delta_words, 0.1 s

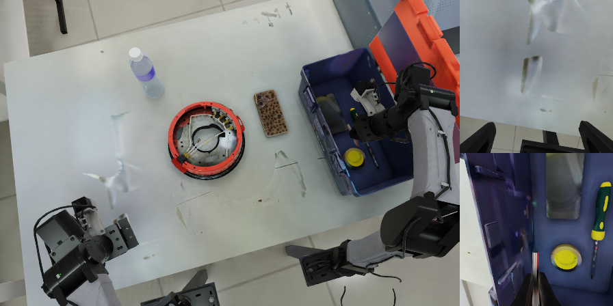R 332 800 261, -28 96 7, 93 26 26, 8. L -285 787 -8, -10 97 22, 89 -1 45, 89. Camera 949, 0 97 25, 100 0 0

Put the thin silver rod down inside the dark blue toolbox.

R left 3 down 30 away 5 tipaway 2 ccw 2 tipleft 3 close 8 L right 0 tipaway 0 open 1
